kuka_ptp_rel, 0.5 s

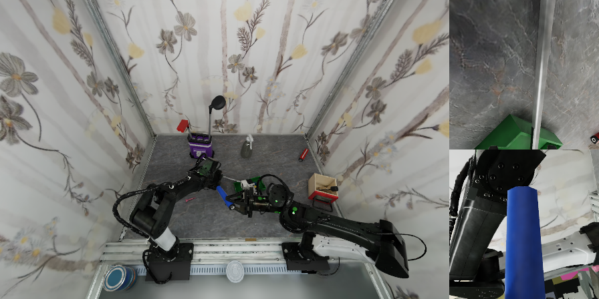R joints 60 61 36 21 -23 104, 130 46 289, 13 99 -8, -29 -4 -96, 24. L joints -30 94 53 -12 10 -101, 335 82 81, 41 -43 -80, 79 -27 55, 29. Camera -112 73 897, 63 -2 -78, -1 -100 1

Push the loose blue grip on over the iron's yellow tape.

R: PTP_REL {A1 0.15, A2 -0.89, A3 -0.34, A4 -0.48, A5 0.13, A6 0.07}
R: GRIP(0.0)
L: PTP_REL {A1 -1.14, A2 9.09, A3 2.41, A4 6.94, A5 -0.82, A6 -0.54}
L: GRIP(28.3)
